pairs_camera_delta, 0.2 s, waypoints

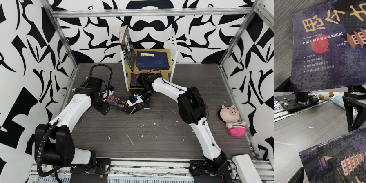R -41 103 874, -70 69 16, -64 -71 28, 47. L -202 83 873, 5 28 96, 80 56 -21, 82. Camera 873, -2 -57 -82

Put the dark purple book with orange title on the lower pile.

R: position x=-16 y=-15 z=-36 rotation rx=-2.8 ry=-7.8 rz=+3.5 grip=-1 | L: position x=+20 y=-25 z=-4 rotation rx=+13.2 ry=+8.8 rz=-2.0 grip=+4
